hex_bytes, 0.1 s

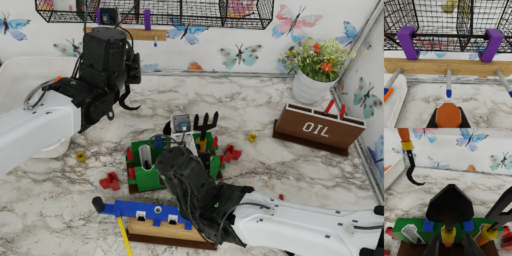R 1 536 350, -19 38 90, 98 0 20, 31. L -133 441 527, -2 34 94, 100 -1 2, 20. Camera 698, 5 80 60, 100 -6 0

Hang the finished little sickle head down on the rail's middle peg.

800800800800800800A968017FB80D800800800FFF
